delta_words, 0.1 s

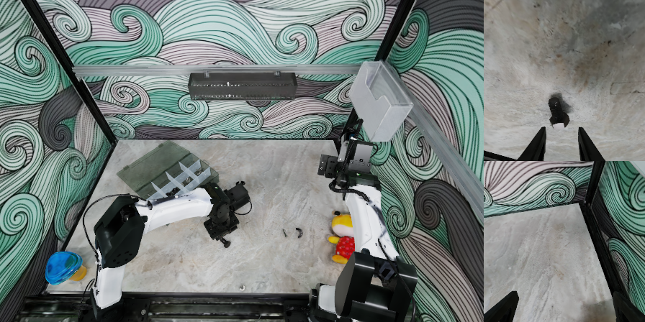R 320 621 506, 16 64 76, 98 0 -21, 92. L -71 805 345, 3 100 1, 84 -3 55, 32. Camera 866, -1 76 64, 100 1 0

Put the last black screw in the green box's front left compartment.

R right 0 L left 4 down 10 near 6 tipnear 1 ccw 1 tipleft 2 close 1
